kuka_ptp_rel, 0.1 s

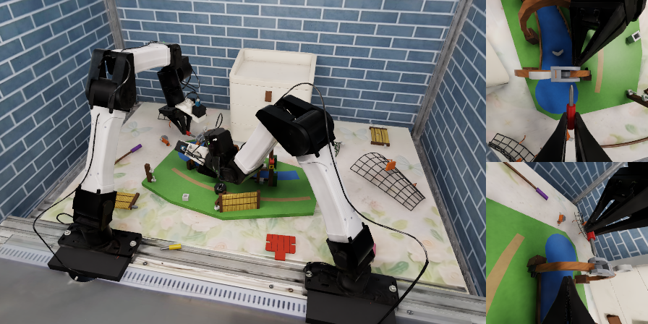R joints 58 123 62 40 16 -48, 338 136 77, 71 60 -36, 61 -27 75, 0. L joints -9 124 112 -83 15 110, 389 207 124, -12 -24 -96, -88 47 -1, 11. Camera -467 -153 704, 77 15 -62, 20 -98 0

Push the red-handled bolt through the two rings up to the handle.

L: GRIP(0.0)
